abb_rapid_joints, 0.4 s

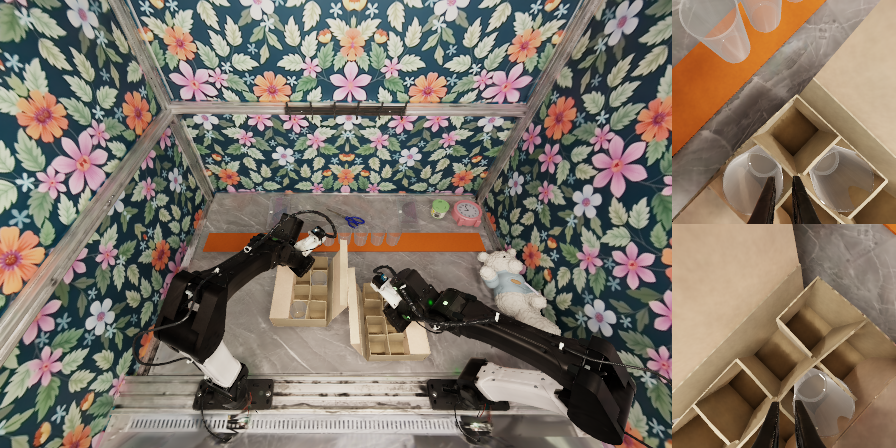R joints 47 66 40 -34 0 1, 193 -106 103, 34 36 -87, 71 -70 -1, 12. L joints -22 94 63 -32 12 21, 347 128 101, 33 -35 -88, -73 -69 0, 12. Camera -125 41 883, 63 0 -78, 0 -100 0
T_ROB_R: MoveAbsJ [46.8,65.5,39.6,-34.1,-0.2,1.2], vmax, fine, tool0;
T_ROB_R: g_MoveTo 11.6;
T_ROB_L: MoveAbsJ [-22.3,93.9,63.1,-32.0,12.4,21.2], vmax, fine, tool0;
T_ROB_L: g_MoveTo 12.4;

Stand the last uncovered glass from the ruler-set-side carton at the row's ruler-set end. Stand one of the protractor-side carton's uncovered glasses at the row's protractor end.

T_ROB_R: MoveAbsJ [46.7,66.8,39.7,-33.7,0.4,1.0], vmax, fine, tool0;
T_ROB_R: g_MoveTo 11.3;
T_ROB_L: MoveAbsJ [-22.2,93.9,63.1,-32.0,12.4,20.8], vmax, fine, tool0;
T_ROB_L: g_MoveTo 11.2;
